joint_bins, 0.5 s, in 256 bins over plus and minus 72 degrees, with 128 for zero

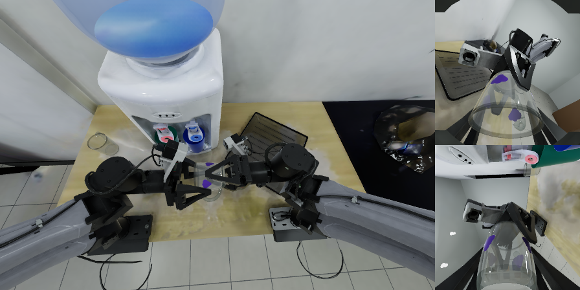R joints 46 63 18 42 -45 89, 120 -2 220, -3 100 -3, -3 -3 -100, 67. L joints -50 57 14 39 41 -31, 113 13 209, -1 -100 -7, -83 -3 55, 71. Camera 48 -3 563, 42 -5 -91, -5 -100 3

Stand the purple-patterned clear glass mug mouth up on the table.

128 128 129 126 127 127 254 128 127 128 128 128 128 126
